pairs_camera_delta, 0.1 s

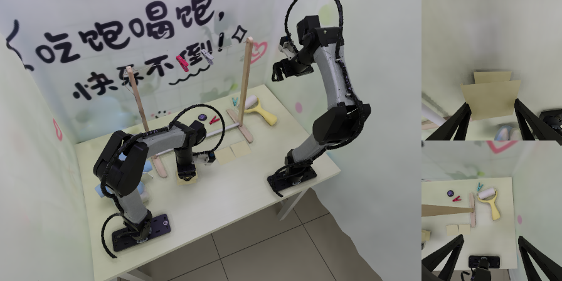R 281 -244 886, -17 16 97, 94 -28 21, 93. L -98 124 937, -3 61 79, 21 78 -59, 67. Camera 878, 0 -58 -81

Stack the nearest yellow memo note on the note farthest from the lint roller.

R: position x=+0 y=+0 z=+0 | L: position x=-5 y=+0 z=+5 rotation rx=+2.6 ry=+3.2 rz=+2.0 grip=-11
